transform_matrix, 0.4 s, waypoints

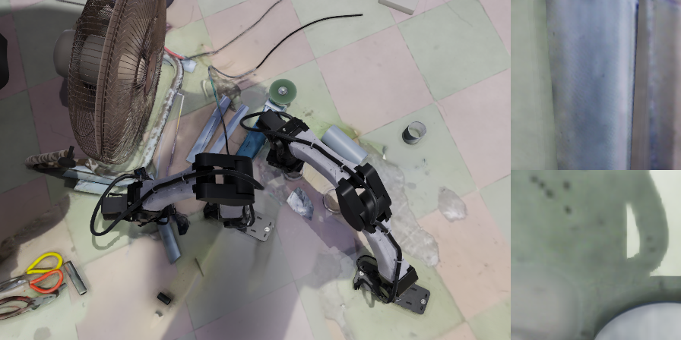R 192 172 20, -1 -2 -100, 5 -100 2, 5. L -84 441 39, 12 11 -99, 73 -68 1, 58. Camera -189 85 1258, 26 12 -96, 42 -91 0
right matrix: 0.999 0.052 -0.008 0.192 0.052 -0.998 -0.022 0.172 -0.009 0.021 -1.000 0.020; gripper: 0.005
left matrix: 0.673 0.730 0.120 -0.084 0.721 -0.684 0.114 0.441 0.165 0.010 -0.986 0.039; gripper: 0.058

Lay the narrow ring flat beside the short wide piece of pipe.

right matrix: 0.997 0.055 0.062 0.289 0.051 -0.997 0.058 0.096 0.065 -0.054 -0.996 0.122; gripper: 0.000
left matrix: 0.673 0.730 0.121 -0.084 0.721 -0.684 0.114 0.441 0.166 0.010 -0.986 0.039
